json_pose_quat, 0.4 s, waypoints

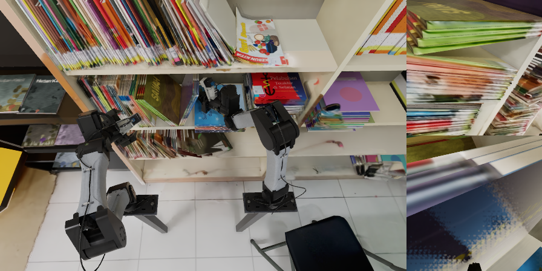R 443 11 150, 60 79 -13, 79 -61 -7, 0. L 278 283 179, 79 -25 -56, -60 -50 -62, 92. Camera -199 -5 896, 50 -1 -87, -2 -100 0
{"right": {"position": [0.443, 0.011, 0.150], "rotation": [0.310, -0.686, -0.310, -0.580], "gripper": 0.000}, "left": {"position": [0.278, 0.283, 0.179], "rotation": [0.126, -0.739, 0.485, -0.449], "gripper": 0.092}}

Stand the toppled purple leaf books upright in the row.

{"right": {"position": [0.438, 0.061, 0.167], "rotation": [0.358, -0.664, -0.339, -0.562]}, "left": {"position": [0.276, 0.264, 0.160], "rotation": [0.145, -0.609, 0.605, -0.493]}}
